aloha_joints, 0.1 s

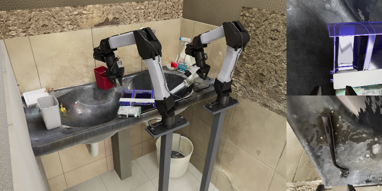R joints -1 81 53 -65 18 -81, 211 -238 85, -6 -29 -96, 99 -16 -2, 27. L joints 22 110 93 -74 16 61, 345 286 116, 8 -25 -96, -62 -77 15, 30. Camera -682 735 663, 75 -45 -49, -51 -86 0
[0.392, 1.920, 1.616, -1.284, 0.278, 1.060, 0.32, -0.019, 1.422, 0.930, -1.128, 0.307, -1.421, 0.30]

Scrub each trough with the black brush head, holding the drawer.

[0.392, 1.920, 1.616, -1.284, 0.278, 1.060, 0.33, -0.005, 1.380, 1.007, -1.253, 0.305, -1.389, 0.30]
